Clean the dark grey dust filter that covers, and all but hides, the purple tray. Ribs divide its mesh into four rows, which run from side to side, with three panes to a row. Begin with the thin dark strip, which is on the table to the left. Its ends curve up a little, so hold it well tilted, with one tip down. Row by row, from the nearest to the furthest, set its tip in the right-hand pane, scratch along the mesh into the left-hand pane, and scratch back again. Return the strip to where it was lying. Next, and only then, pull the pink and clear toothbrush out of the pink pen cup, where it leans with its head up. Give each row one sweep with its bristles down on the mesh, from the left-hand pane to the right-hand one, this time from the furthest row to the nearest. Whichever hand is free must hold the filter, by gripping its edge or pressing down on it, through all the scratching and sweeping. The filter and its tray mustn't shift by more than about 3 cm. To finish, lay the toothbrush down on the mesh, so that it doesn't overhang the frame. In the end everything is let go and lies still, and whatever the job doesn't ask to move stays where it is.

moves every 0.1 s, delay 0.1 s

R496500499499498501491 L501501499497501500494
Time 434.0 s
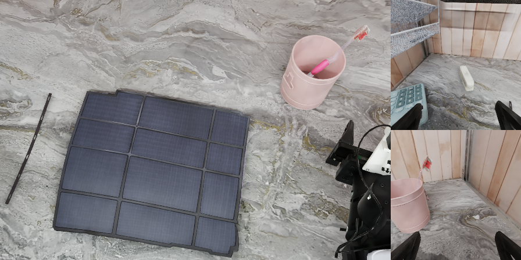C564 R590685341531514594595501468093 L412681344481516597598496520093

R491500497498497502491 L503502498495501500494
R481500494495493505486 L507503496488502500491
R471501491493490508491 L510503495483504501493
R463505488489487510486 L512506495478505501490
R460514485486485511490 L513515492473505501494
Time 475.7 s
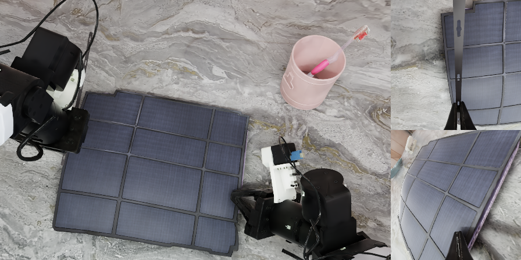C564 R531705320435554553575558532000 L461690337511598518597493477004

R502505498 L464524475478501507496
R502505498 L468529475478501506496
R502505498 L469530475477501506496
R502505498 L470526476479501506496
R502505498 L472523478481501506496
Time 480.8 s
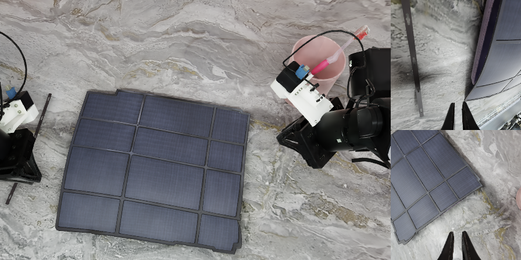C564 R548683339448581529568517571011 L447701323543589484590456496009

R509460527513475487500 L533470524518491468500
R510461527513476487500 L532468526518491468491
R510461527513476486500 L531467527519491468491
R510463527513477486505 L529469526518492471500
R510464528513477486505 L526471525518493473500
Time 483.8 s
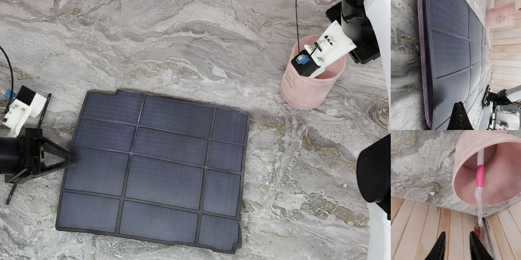C564 R578670375532593518454499589030 L463697331584552515553415494000

R480489524513497507500
R480488522513497507500
R480487522513497507500
R480487522513497507500
R482487520512497507500
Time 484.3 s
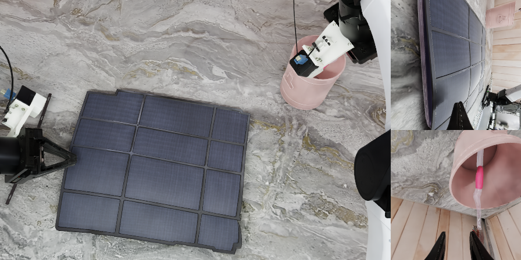C564 R577671376532593518454499589030 L463697331584552515553415494000

R487487517511498506500
R493489513508499504500
R497490508506500503500
R499491504504500501500
R500497501
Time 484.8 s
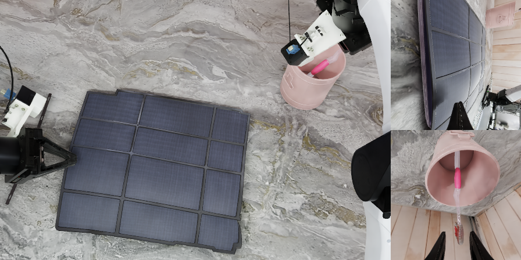C564 R573668380526593527452488587030 L463697331584552515553415494000

R501498498
R501498498
R501498498
R501499498
R501500498
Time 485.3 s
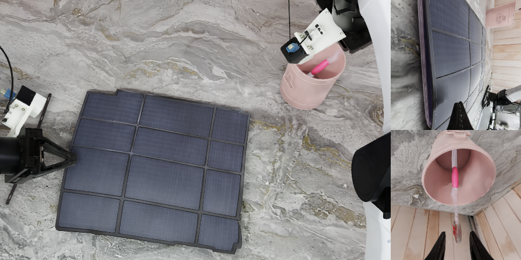C564 R573668381525593528452487587030 L463697331584552515553415494000

R501500498
R501500498
R501500498
R501502498
R501502499
hold
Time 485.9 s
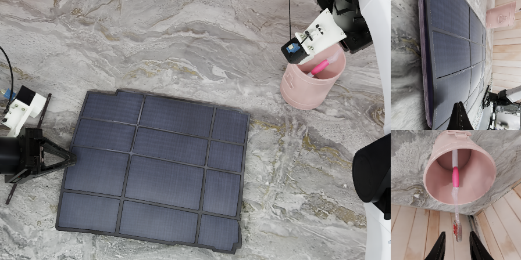C564 R573668380525593528452487587030 L463697331584552515553416494000

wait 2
R502503502 L500503500
R502506503499500500500 L501505500
R504513505497500500495 L502510500
R506519507496500500495 L502514500499499500500
R506523508495499500500 L502516498
R505530507493499500500 L501519495497499500500
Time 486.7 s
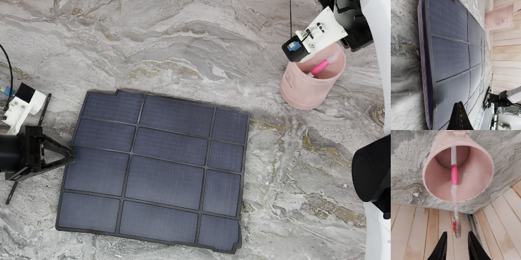C564 R573667381526592529452486587026 L463697333584551517553416492000

R506531506493499500500 L500522493496499500500
R507528505494500501500 L500522493496499500500
R507526505495500501500 L499521494496500500500
R506524505496500501500 L499519494496500500500
R505527505496500501500 L499518494496500500500
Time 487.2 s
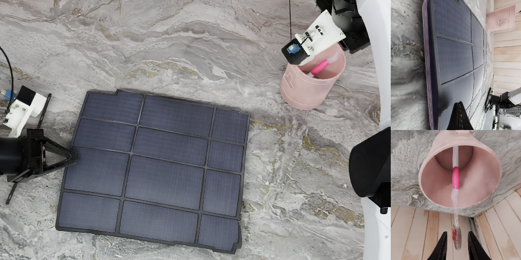C564 R574670382526593526451489587026 L463699333584551518553416492000

R505528506496500501500 L499518493496500500500
R505524506497500501500 L499518493496500500500
R505518507 L499518492496500500500
R505518505 L499517492496501500500
R504517504 L499516492496501500500
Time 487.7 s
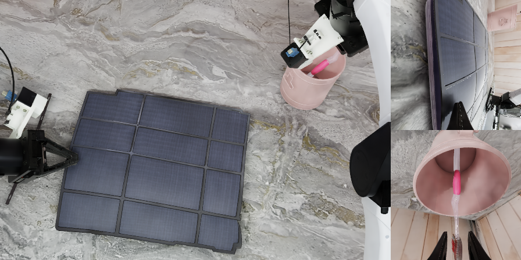C564 R575674383527593525451491587026 L463700333584551518553416492000

R504517503497500501500 L499515492496501500500
R504514503 L499514492496501500500
R504514503 L499512493497500500500
R503514503 L499507495
R501513503 L499506496
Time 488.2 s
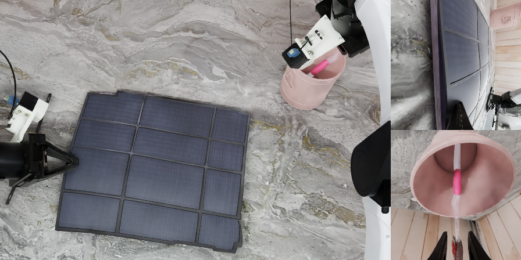C564 R576675383526593524451491587026 L463703332584551517553415493000

R499509502 L499506496
R498503501 L499506496497500501500
R499498500 L499506496497500501500
R499496500 L499506496497500501500
R500497500 L499506497497500502500
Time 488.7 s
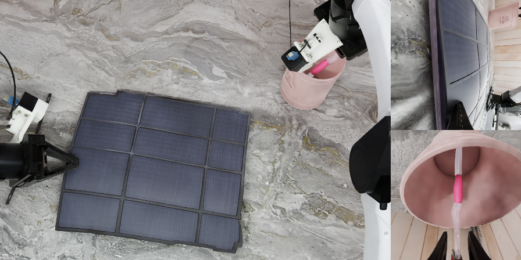C564 R576679384526594522451493587026 L463703332585550517552415492000

R500497500 L499505497497499502500
R500497500 L499505497497499502500
R500497500 L499504497498499502500
R500497500 L499504497498499502500
R500497500 L499504498498499502500
R500497500 L498504498498499502500
R500498499 L498504498498499502500
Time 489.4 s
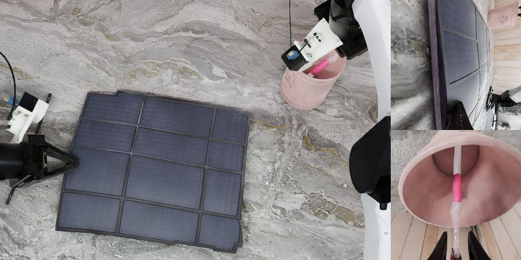C564 R576679384526594523451492587026 L463703332585550516551415492000

L498504498498499502500
L498504498
L498504498
L498504498
L499504498
R500500499500500500475 L499504498
R500500499500500500475 L498504498
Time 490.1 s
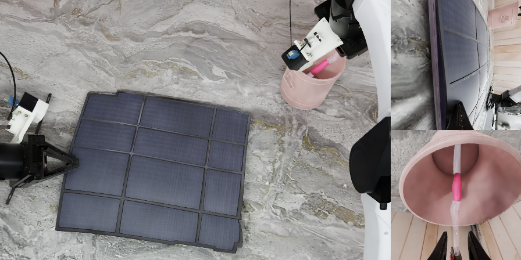C564 R576679384526594523451492587018 L463703332585550516551415492000

R500500499500500500492 L498504498
L498504498
L498504498
R500499499 L498504498
R500495499 L498504498
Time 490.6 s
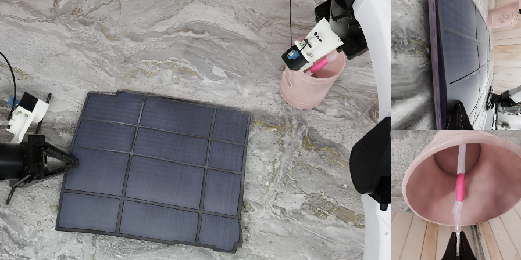C564 R576678384526594523451492587005 L463703332585550516551415492000

R501490498501500501496 L498504498
R502480497504500501496 L498504498
R504472496505500501496 L499504498
R509461493508503502496 L499504498
R514453491510506504496 L498504498
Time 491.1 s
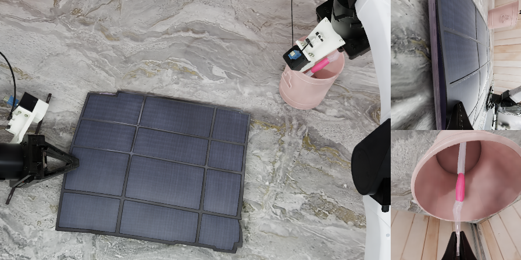C564 R576676382525594523451492587005 L463703332585550516551415492000

R520447488512510507496 L498504498
R523445485513514509496 L498504498
R521446482514517512496 L498504498
R517449479514519513496 L498504498
R503458480514520515496 L498504498
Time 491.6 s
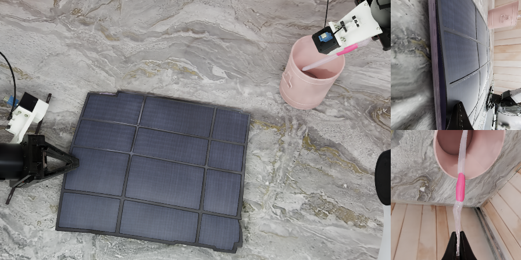C564 R585658377521593532464477591005 L463703332585550516551415492000

R492467482513521516496 L498504498
R474483490510521516496 L498504498
R463494500509521516496 L499504498
R465500505508517513496 L499504498
R459503507507517513496 L498504498
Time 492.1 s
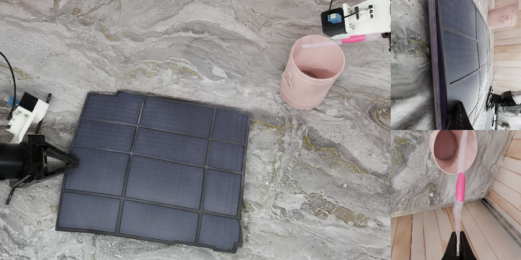C564 R581649370514592536491465593005 L463703332585550516551415492000

R459498507509519514496 L498504498
R465493507510517512496 L498504498
R461495506510518513496 L498504498
R459495507510519513496 L498504498
R463494508510518512496 L498504498
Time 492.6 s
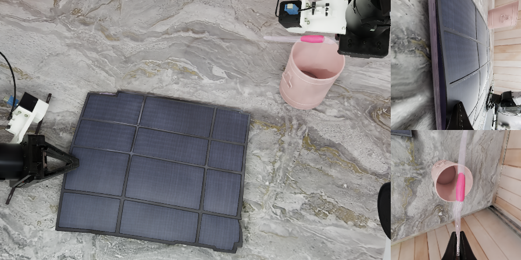C564 R567653369509593536511463592005 L463703332585550516551415492000

R460495508510518513496 L498504498
R460496508510520514496 L498504498
R465495507509518512496 L499504498
R462494508510519513496 L499504498
R459495508510520514496 L498504498
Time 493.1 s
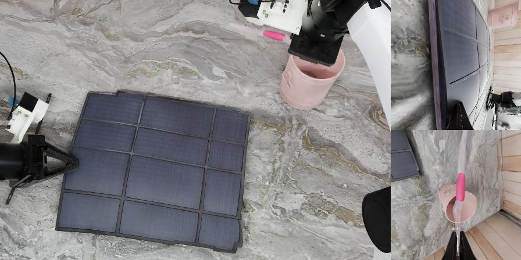C564 R552656368505592539532462587005 L463703332585550516551415492000

R463497508509518513496 L498504498
R461500509510518512496 L498504498
R461504510510519512496 L498504498
R461506510510519512496 L498504498
R459506511510519513496 L498504498
